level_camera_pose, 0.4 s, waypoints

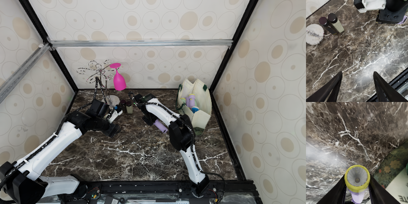R 18 781 493, 26 95 18, 71 -31 64, 44. L -203 679 388, 30 88 38, 78 0 -62, 71. Camera 878, 1 77 64, 100 -1 0
R505695373526595518571469564044 L449670347530588538578500438071

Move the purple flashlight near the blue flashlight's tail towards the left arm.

R497699360528595516572468562029 L449670347530588538578500437070
